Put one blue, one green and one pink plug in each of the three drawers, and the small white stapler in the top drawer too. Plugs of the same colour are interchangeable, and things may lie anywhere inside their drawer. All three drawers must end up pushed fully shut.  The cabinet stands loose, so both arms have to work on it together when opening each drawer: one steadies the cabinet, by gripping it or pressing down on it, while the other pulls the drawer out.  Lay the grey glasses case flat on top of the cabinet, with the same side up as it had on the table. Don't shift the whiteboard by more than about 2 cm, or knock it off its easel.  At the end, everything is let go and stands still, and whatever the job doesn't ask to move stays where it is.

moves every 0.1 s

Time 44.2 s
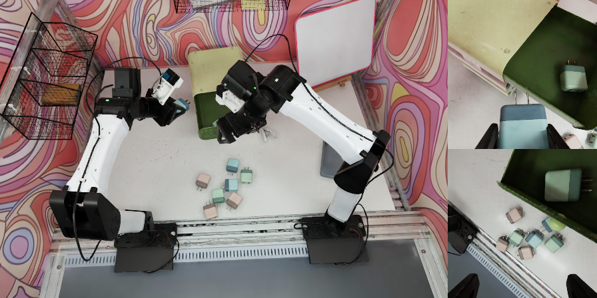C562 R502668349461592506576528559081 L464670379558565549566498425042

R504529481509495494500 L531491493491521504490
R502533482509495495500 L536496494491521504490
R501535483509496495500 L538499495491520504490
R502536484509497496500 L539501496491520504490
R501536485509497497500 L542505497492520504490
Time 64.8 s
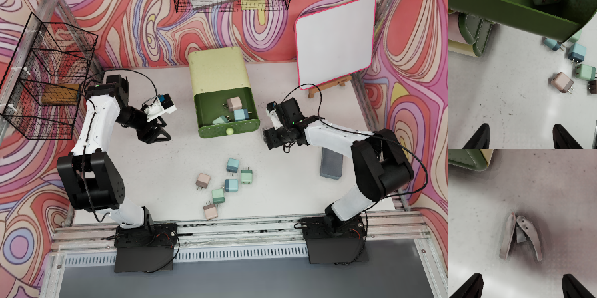C562 R541722382479587545591501541071 L451689367559580512536487407058

R495519510
R495516510
R495511510
R496508508
R497507506
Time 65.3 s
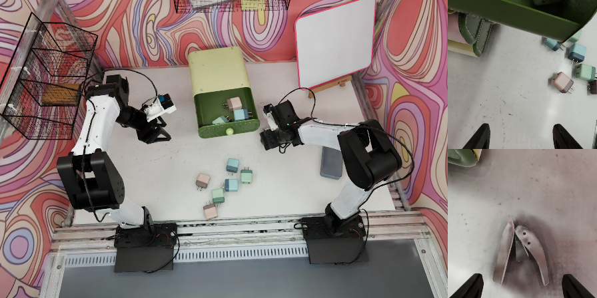C562 R539728385480587544591501541071 L451689367559580512536487407058

R497506505
R498507504
R498508504
R498508504
R499505503
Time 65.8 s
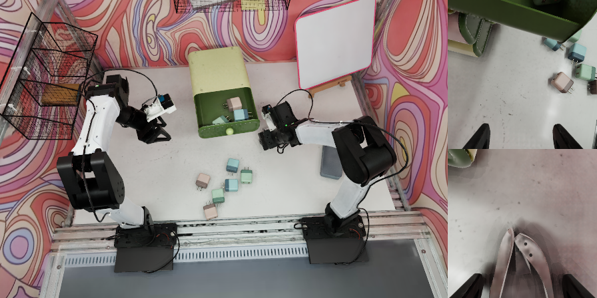C562 R538731386479587544591501541071 L451689367559580512536487407058

R499502502
hold
hold
hold
R500500500500500501460
